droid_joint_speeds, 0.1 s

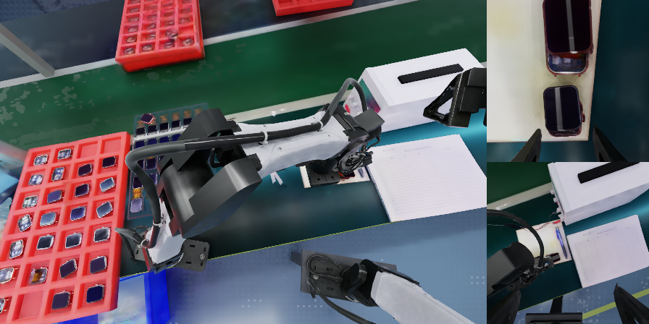R joints -13 77 100 -85 -5 -11, 272 -277 297, 47 -1 -88, -1 -100 1, 92. L joints -54 126 99 -56 4 22, 255 -137 18, 1 -13 -99, -97 -24 2, 49. Camera 57 3 547, 37 12 -92, 15 -99 -7

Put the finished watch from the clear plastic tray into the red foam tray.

[0.00, 0.00, 0.00, 0.00, 0.00, 0.00, 0.00, 0.07, -0.17, -0.15, -0.07, -0.03, -0.14, 0.45]
